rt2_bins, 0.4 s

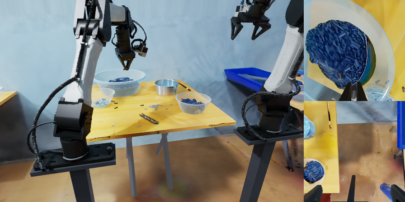R 273 -355 296, 43 1 -90, -3 -100 -2, 94. L 460 127 148, 27 -7 -96, -92 -29 -24, 8. Camera -441 190 346, 90 -19 -39, -21 -98 0

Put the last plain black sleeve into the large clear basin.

0 128 128 128 128 128 128 0 149 144 95 124 130 142 255
